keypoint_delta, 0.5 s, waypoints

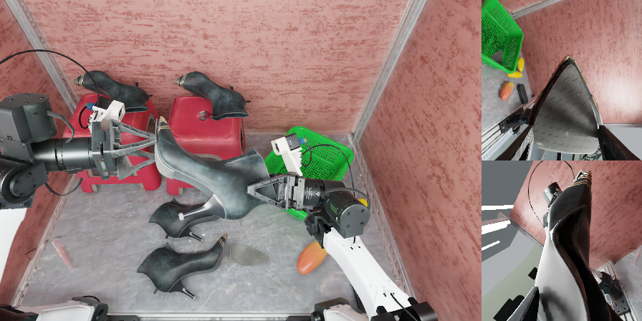R 23 457 301, -97 -22 -8, -22 76 61, 47. L -166 394 345, 95 19 26, 24 -96 -16, 65. Camera 891, 1 78 63, 100 -1 0

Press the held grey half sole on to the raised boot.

R499500500491536525511469471 L503499501498504502501494501
